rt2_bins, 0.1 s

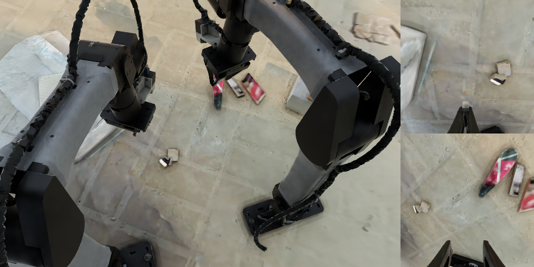R 319 -147 179, 1 15 -99, 24 -96 -14, 38. L 281 74 122, -2 0 -100, -59 -81 1, 6. Camera -2 15 697, 36 -13 -92, -31 -95 2

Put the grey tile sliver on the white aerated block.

0 125 134 126 127 128 133 150 131 135 128 128 129 132 255
